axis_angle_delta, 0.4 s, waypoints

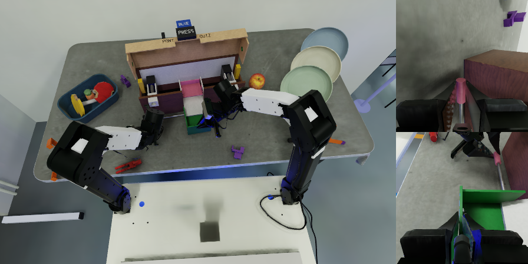R 279 12 63, -9 70 -71, 99 14 0, 4. L 344 205 22, 74 11 -67, 66 9 75, 14. Camera -150 31 819, 47 -1 -88, -5 -100 -1

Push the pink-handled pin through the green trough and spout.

right position: 0.0 0.0 0.0; rotation: -0.40 -0.31 -0.87 0.1; gripper: 0.0
left position: 0.1 -1.1 -0.1; rotation: 0.12 0.91 0.40 0.2; gripper: 0.8
